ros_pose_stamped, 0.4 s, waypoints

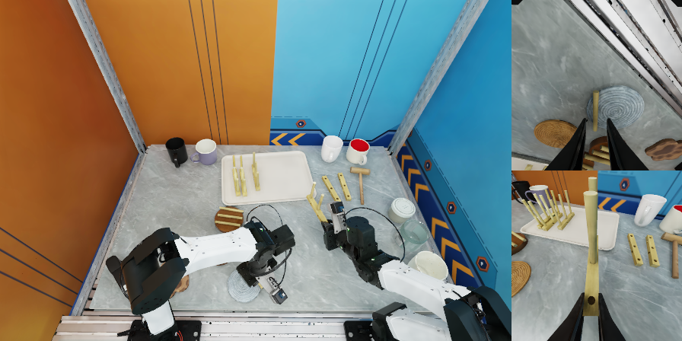R 307 -186 89, 81 29 -51, 34 -94 1, 18. L 147 47 52, 0 1 -100, -63 78 1, 28. Camera -129 51 874, 65 0 -76, 0 -100 0
right_pose: {position: {x: 0.3068, y: -0.1858, z: 0.0891}, orientation: {x: -0.856, y: -0.153, z: -0.486, w: 0.083}}
right_gripper: {position: 0.0176}
left_pose: {position: {x: 0.1472, y: 0.0473, z: 0.0518}, orientation: {x: -0.334, y: 0.942, z: 0.004, w: 0.002}}
left_gripper: {position: 0.0282}

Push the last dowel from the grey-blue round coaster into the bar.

right_pose: {position: {x: 0.3068, y: -0.1857, z: 0.0892}, orientation: {x: -0.856, y: -0.153, z: -0.487, w: 0.083}}
right_gripper: {position: 0.0000}
left_pose: {position: {x: 0.1479, y: 0.0472, z: 0.0280}, orientation: {x: -0.331, y: 0.944, z: 0.006, w: 0.005}}
left_gripper: {position: 0.0276}
